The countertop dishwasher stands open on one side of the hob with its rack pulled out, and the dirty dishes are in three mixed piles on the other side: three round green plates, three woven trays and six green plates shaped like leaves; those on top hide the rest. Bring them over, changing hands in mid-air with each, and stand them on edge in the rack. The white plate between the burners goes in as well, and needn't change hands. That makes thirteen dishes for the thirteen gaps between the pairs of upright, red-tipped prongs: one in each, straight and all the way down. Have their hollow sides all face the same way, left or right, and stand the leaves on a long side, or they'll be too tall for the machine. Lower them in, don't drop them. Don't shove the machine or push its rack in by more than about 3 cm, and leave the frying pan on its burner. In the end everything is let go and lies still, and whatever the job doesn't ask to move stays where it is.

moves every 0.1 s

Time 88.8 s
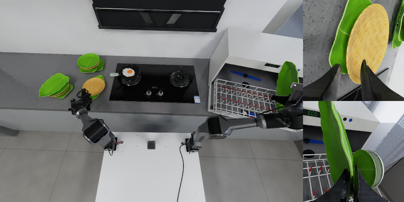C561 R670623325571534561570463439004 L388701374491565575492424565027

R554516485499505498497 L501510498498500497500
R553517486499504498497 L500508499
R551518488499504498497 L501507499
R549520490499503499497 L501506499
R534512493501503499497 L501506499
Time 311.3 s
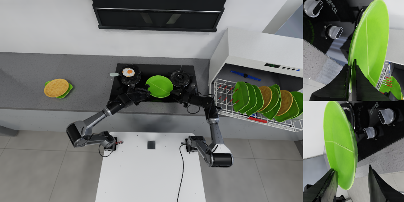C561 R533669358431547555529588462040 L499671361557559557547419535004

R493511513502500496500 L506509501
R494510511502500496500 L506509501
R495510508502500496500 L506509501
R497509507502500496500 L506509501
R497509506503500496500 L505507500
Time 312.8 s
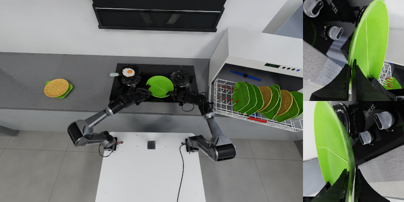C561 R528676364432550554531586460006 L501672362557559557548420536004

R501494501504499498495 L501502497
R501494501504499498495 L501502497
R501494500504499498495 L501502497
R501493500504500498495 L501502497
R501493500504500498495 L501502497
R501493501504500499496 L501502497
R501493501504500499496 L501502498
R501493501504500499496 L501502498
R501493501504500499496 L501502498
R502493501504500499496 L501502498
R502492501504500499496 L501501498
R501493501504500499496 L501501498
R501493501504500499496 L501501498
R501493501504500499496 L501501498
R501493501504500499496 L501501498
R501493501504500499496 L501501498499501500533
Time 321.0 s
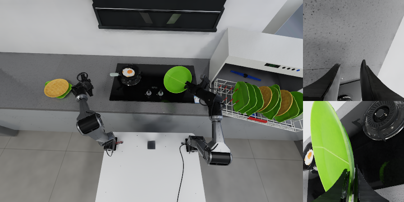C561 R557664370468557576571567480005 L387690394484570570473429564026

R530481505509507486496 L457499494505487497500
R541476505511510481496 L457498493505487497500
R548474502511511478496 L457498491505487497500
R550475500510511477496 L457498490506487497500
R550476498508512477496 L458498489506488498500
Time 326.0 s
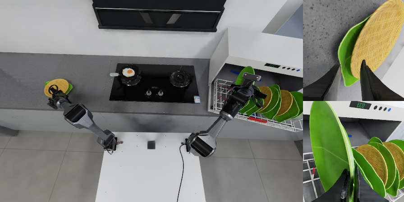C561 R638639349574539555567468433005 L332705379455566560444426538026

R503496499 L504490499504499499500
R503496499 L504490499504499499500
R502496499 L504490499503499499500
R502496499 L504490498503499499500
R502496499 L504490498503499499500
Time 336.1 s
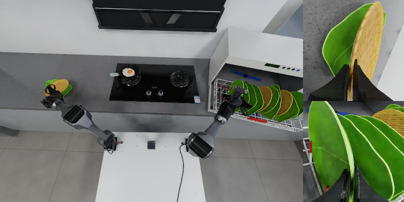C561 R642669350574544552566472430005 L329699378456561565462421549006

R500503500 L506484501505501499495
R500503500 L506484501505500499495
R500502500 L506483501505500499495
R500502500 L506483501505500499495
R500502500 L506483501505500499495
R500502500 L506483501505500499495
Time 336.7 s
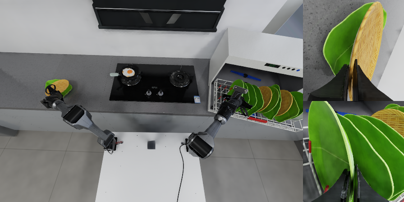C561 R642669350574544552566472430005 L329699378456562565462421549006

R500502500 L506483501505500499495
R500502500 L505483501505500500495
R500502500 L504483501505499500495
R500502500 L504483501505499500495
R500502500500500500526 L513478511506502502495
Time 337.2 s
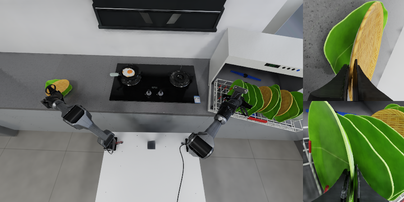C561 R642669350574544551566472430008 L329699378457562566462422549006

R500502500500500500526 L522473522506505503495
R501500499500500500518 L530469529506507504495
R502494498 L535467533506509504495
R495488494 L536467531507509504495
R488484490 L535467529507508504495
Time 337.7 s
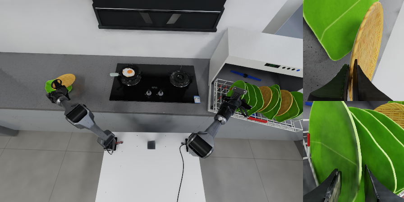C561 R642671348573546550566469431029 L340694389463559572469419550006

R479480485503500500500 L536467528507508504495
R474477482504500499500 L537467528507508504495
R467482491506498504511 L538468526507508503495
R463488500509497508511 L539468525507508503495
R463496512511496513506 L540468523507508503495
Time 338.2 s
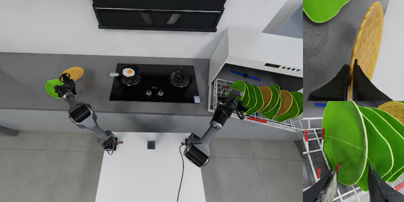C561 R630668345569548553569475432039 L354689400471555578478417551006

R464500520513495516500 L540468522507508503495
R465502524513495517500 L541469520507508503495
R465503526513495518500 L541470519507508502495
R463504526512495519500 L542470518507508502495
R463505525511495520500 L543471516507508502495
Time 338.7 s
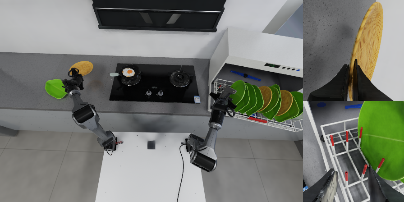C561 R616670355554552566577501436039 L371683409480552583487415550006

R462505524510495521500 L543471515507508502495
R461505524509495521500 L543472513508507501495
R459505522509495521500 L544473512507508501495
R458503521508496521500 L544474510507508500495
R457502519507496521500 L545475509507508500495
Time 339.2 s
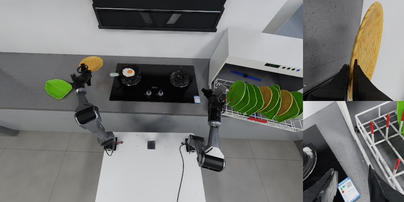C561 R600674364534557575577528443039 L388679415490548587496413548006

R457500517507496521500 L545475508507508500495
R456498514507496521500 L546476506507508499495
R455496513507495522500 L546476505506508499495
R454494512507495522500 L546477503506508499495
R453493511506495522500 L546477502506508499495
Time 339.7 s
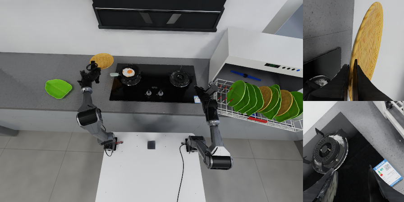C561 R582676369514558580570552450039 L407675418503546589502411546006

R453492508505495522500 L545478500506508499495
R453491506504495523500 L545479499506508499495
R453489504504495523500 L545480497506508498495
R452487502504495523500 L545480496506508498495
R452485500503495523500 L545481494506508498495
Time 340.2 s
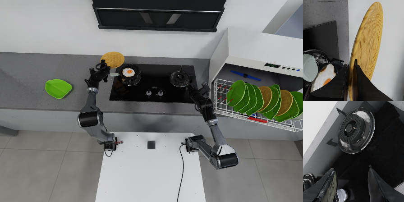C561 R563676371493558581555570455039 L426672418515544589509410543006

R452484499503495523500 L545481493505508498495
R453483497502495523500 L544481492505508497495
R453481496502495524500 L544482491505508497495
R453481495501495524500 L543483489505509497495
R452480495500495524500 L543484488504509497495
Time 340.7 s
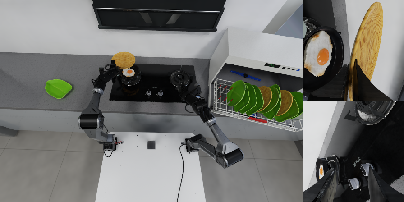C561 R545674369472554580536583457039 L445671416528542586514409540006

R453483500500495522500 L543484486504509497495
R455486505500495520500 L544485485504509497495
R469487506501497514500 L543487483503509497495
R482485504502498510500 L542488482503509497495
R492484502503499506500 L541488481503509497495
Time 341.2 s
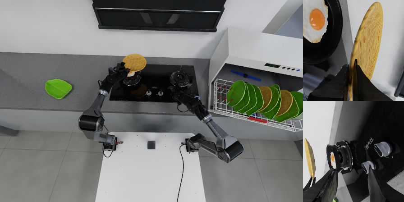C561 R533675370461551576524586455039 L463670410541542581519409538006

R494484501504499505500 L540488480503509497495
R495484502504499504500 L539489479503508497495
R496484502504500504500 L539490477502508497495
R496485501504500503500 L538491476502509497495
R496485501504500503500 L537492475502509497495
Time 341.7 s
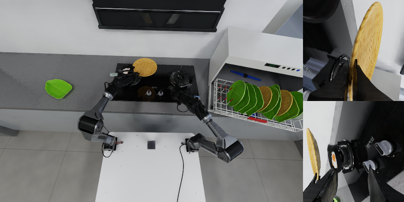C561 R532674370460551577523586455039 L480671401553543573524410535006

R497485502504499503500 L535493474502509497495
R497485502504499503500 L535493474501509497495
R496485501504499503500 L534493473501509497495
R497484502504500503500 L530493475501508497495
R497485502504500503500 L522493480501506497495
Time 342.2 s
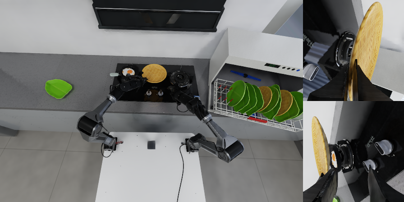C561 R532674370460551576523586455039 L495673390563544564529410533006

R497485502504500503500 L516493483501504497495
R497485502504499503500 L513492485501503497495
R497485502504499503500 L512492486501503497495
R497485501504499503500 L510491488501502497495
R497485501504500504500 L508491490501502497495
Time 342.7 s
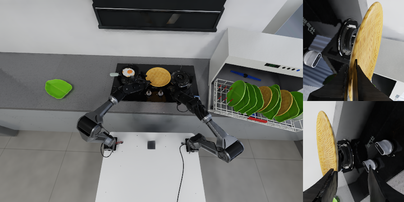C561 R532674370460551576524586455039 L500674384567545559531411533006

R497485501504500504500 L507491491501501497495
R497485501504500504500 L504491493502501497495
R497485501504499503500 L503494495501500497495
R497485502504499503500 L501496497501500498495
R497485501504499503500 L502497498500500498495
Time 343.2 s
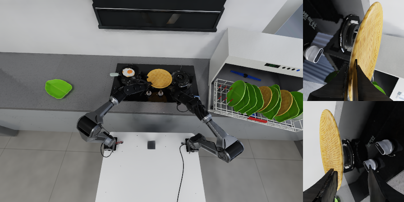C561 R532674370460550576523586455039 L502676383568546557532411533006

R497486501504500503500 L501495499
R498486502504500503500 L501495499
R498486502503500503500 L501495499
R498485501504499503500 L501495499
R497485501504499503500 L501495499
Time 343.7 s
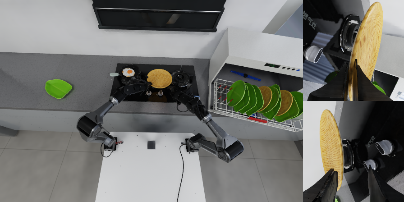C561 R532674370460550576523586455039 L502675383568546557532411533006

R497486501504499503500 L501495499
R498486501503500503500 L501495499
R498486501504500503500 L501495499
R498486501503500503500 L501495499
R498485501503500503500 L501495499
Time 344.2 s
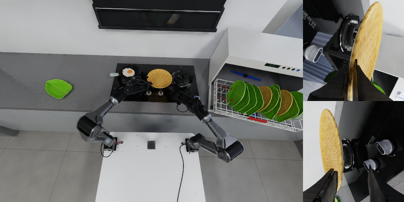C561 R532674370460550576523586455039 L502675383568546557532411533006

R497485501504500503500 L501495499
R498486501504500503500 L501495499
R498486501503500503500 L500496499
R498487501503499503500 L500496500
R497487501503499503500 L500496500
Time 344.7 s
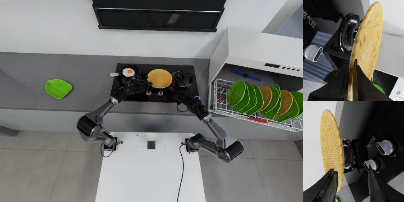C561 R532674370460550577523587456039 L502675382568545557532411533006

R497486501504499503500 L500496500
R498486501504500503500 L500496500
R498487501503500503500 L500496500
R498486501503500503500 L500496500
R498486501504500503500 L500496500
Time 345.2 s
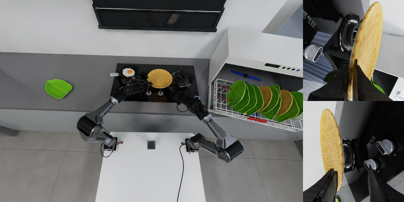C561 R532674370459550576523587455039 L502675382568545557532411533006

R498486501504500503500 L500496500
R498486501503500503500 L500496500
R497486501504499503500 L500496500
R497486501504499503500 L500497500
R497486501504499503500 L500497499
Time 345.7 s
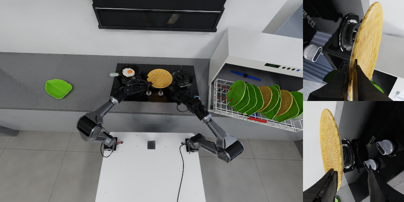C561 R532674370460550576523587456039 L502675382568545557531411533006

R497486501503500503500 L500497500
R498486501503500503500 L500497500
R498487501503500503500 L499497500
R498487501504499503500 L499497499
R497487501504499503500 L500497499
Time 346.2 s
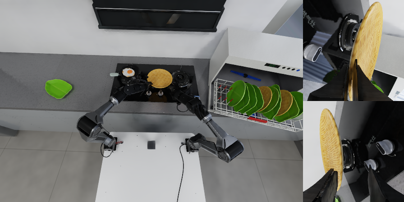C561 R532674370459550576523587456039 L503675382568545557531411533006

R497487501504499503500 L499497500
R498487501503500503500 L499497500
R498487501503500503500 L499497500
R498487501503500503500 L499497500
R498487501503500503500 L499497500
R498487501503500503500 L499497500
R498487501503500503500 L499498500
R498487501503500503500 L500498500
R498488501503500502500
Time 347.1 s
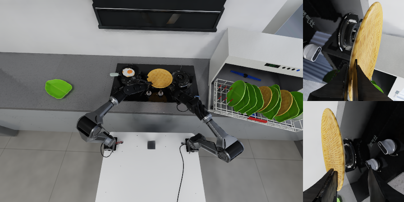C561 R532673370459549577522587456039 L503675382569545557531411533006

R499491500503500502500
R499494500
R500495500
R500496500
R500496500
R500496499
R494497506501499501500
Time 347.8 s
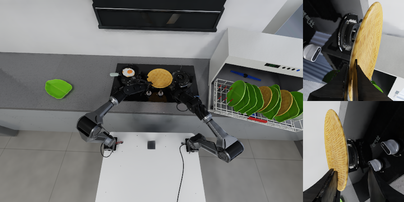C561 R532671371459548578521588457039 L502675382569545558531411533006

R488498512501498502500
R489498511
R490500510
R492501510
R492501510
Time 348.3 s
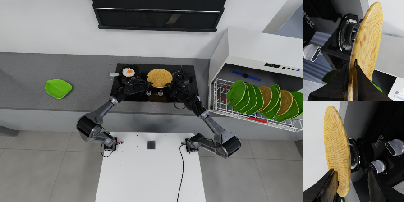C561 R528673375458548577521588457039 L502675382569545558530411533006

R493500509
R494499508
R495499507
R495499507
R494499507
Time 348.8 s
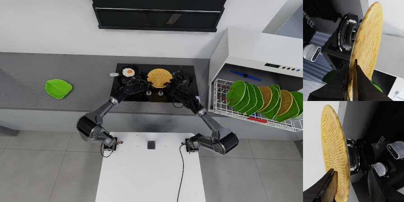C561 R526675378458548577521588457039 L502675382568545558531411533006

R495497505
R497495502
R499494501
R499494500502500502461
R499494500502500502461
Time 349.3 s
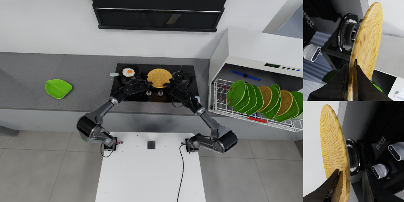C561 R526676379457548577521588457016 L502675382569545558531411533006

R499494500502500502475
R499496499501500501495
R500497499
R500497499
R500497499
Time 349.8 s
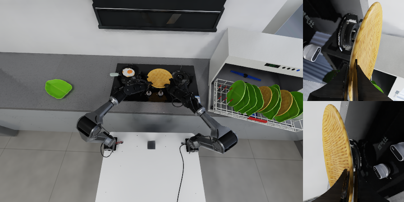C561 R525675379457547577521588458005 L502674382569545558531411532006

R500497499
R500497499
R500497499
R500497499
R500497499
R500497499
R499497499
R499497499
R500497499
R500497499
R500497499
R500497499
R500497499
R500497499 L499500500500500500531
R501497499 L499500499500500500531
R501497499 L500501499500500501522
R500496499 L500504499
R500496499 L500506499
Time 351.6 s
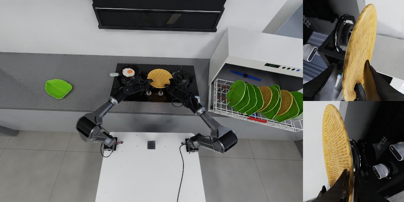C561 R525676379457547577520588457005 L502673383568543559528410533035

R500496499 L500506498
R500495499 L501507498499502503500
R500496499 L501507498500502503500
R501496499 L501507498500502503500
R501495500 L501508498500502503500
R500496499 L501508498500502503500
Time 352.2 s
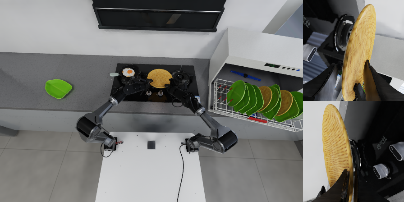C561 R525676379457548577520588457005 L502672383568543559528410533035

R500496499 L501508498500502503500
R500495499 L501508498499502503500
R500495499 L500508498499502503500
R500495499 L500508498499502503500
R500495499 L495504493499502503500
R500495499 L489500487499502503500
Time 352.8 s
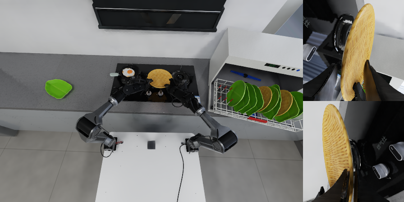C561 R525676379457548577520588457005 L502671382569542559528409532035

R515496501502501494496 L482497480499502503500
R530497503502503488496 L477497477498501503500
R542493503504503483496 L469502484497498504491
R546486503505503482496 L463507493496495504491
R546479502507503481496 L459514504495492505495
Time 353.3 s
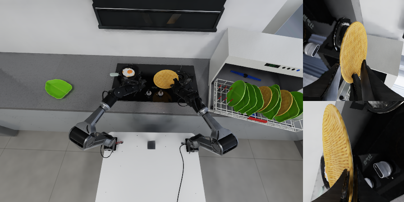C561 R538677380469555578534583455005 L490665377567541562527409531027

R545477501507503481496 L459518511494490505500
R545475500507503481496 L460521515494489505500
R545474499507503481496 L460522517493488505500
R544472497507503481496 L459522517493488505500
R543471496506503481496 L459522517493488504500
